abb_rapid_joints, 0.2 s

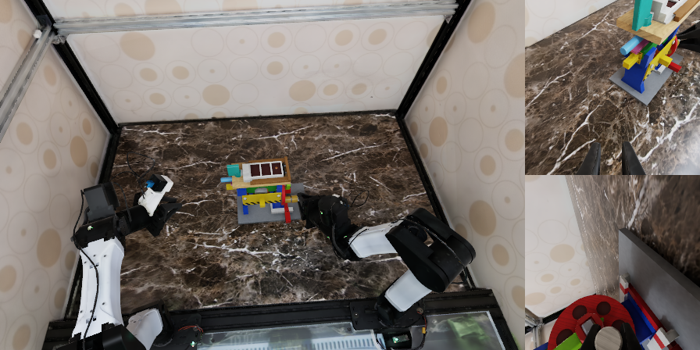R joints 34 94 23 45 9 107, 342 -108 70, 83 36 -43, -47 4 -88, 15. L joints 16 62 47 -40 50 48, 278 253 201, 57 -63 -53, -74 -67 0, 19. Camera -113 46 927, 54 -4 -84, -7 -100 0
T_ROB_R: MoveAbsJ [33.9,93.7,23.4,44.9,8.7,106.7], vmax, fine, tool0;
T_ROB_R: g_MoveTo 15.3;
T_ROB_L: MoveAbsJ [16.0,62.0,47.3,-40.3,50.0,47.7], vmax, fine, tool0;
T_ROB_L: g_MoveTo 19.0;

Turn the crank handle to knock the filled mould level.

T_ROB_R: MoveAbsJ [36.4,96.6,22.6,49.7,5.6,107.1], vmax, fine, tool0;
T_ROB_R: g_MoveTo 13.1;
T_ROB_L: g_MoveTo 18.9;
